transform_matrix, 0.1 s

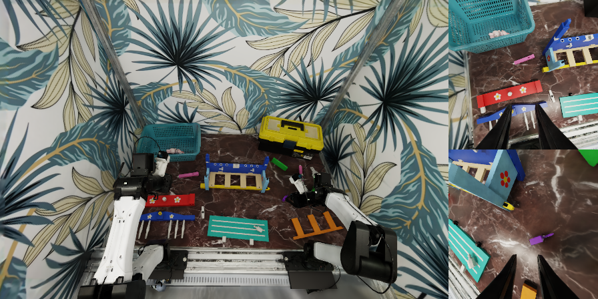R 252 -271 70, 34 43 -84, 38 -88 -30, 35. L 251 294 237, 55 -11 -83, -18 -98 1, 38. Camera -114 68 893, 63 -1 -78, 0 -100 2
right matrix: 0.861 0.381 0.337 0.252 0.219 -0.876 0.430 -0.271 0.459 -0.296 -0.837 0.070; gripper: 0.035
left matrix: 0.813 -0.183 0.552 0.251 -0.148 -0.983 -0.108 0.294 0.563 0.006 -0.827 0.237; gripper: 0.038

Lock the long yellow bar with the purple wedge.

right matrix: 0.952 0.154 0.264 0.251 0.070 -0.950 0.303 -0.270 0.298 -0.270 -0.916 0.075; gripper: 0.034
left matrix: 0.813 -0.182 0.553 0.251 -0.148 -0.983 -0.106 0.294 0.563 0.004 -0.827 0.237
